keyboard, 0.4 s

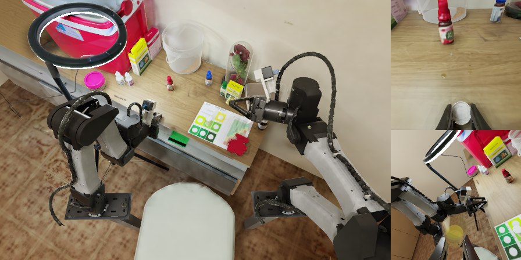R 103 576 383, -92 17 34, 36 71 61, 19. L -160 815 484, 41 40 82, 89 0 -45, 22. Camera 827, -1 89 46, 100 1 0

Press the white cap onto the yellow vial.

R> x14 L> d11 r47 s2 i9 e5 x5
